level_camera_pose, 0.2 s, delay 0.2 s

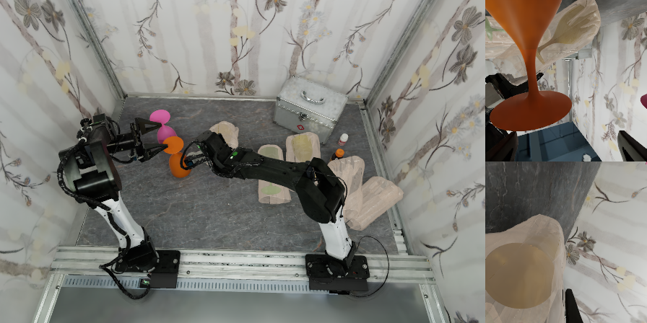R -82 782 569, -18 53 83, -38 -81 44, 4. L -269 758 574, 92 14 37, -37 0 93, 94. Camera 951, 1 85 53, 100 -1 0
R479695392482553583462419544004 L433689394592514537463500593094

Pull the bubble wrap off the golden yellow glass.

R478689394484565575459427555000 L434681393591527531476475594094
